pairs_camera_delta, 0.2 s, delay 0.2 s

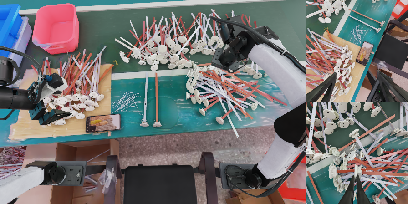R 291 -160 674, 10 5 99, 92 38 -11, 3. L -313 3 527, 46 9 88, 49 80 -34, 91. Camera 708, 0 -37 -93

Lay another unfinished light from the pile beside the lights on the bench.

R: position x=-12 y=-13 z=-21 rotation rx=-1.7 ry=+14.0 rz=-5.2 grip=-3 | L: position x=+0 y=+0 z=+0 rotation rx=+0.1 ry=+0.0 rz=-0.1 grip=+1
